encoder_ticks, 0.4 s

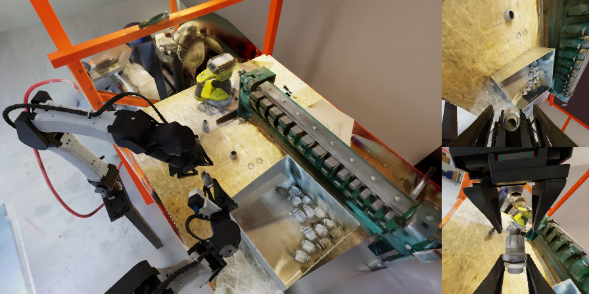R joints 12 83 24 59 -61 -35, 282 -19 205, 29 96 -1, 79 -23 56, 30. L joints -40 76 71 -49 -11 -108, 284 33 229, 57 -23 -79, 76 -24 61, 57. Camera 137 -301 875, 30 47 -83, 85 -52 1
2186,2997,2318,2716,1349,1651,30,1595,2908,2857,1486,1924,820,57

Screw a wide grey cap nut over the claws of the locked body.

2186,2997,2318,2716,1349,1651,0,1713,3036,2939,1427,1982,884,58
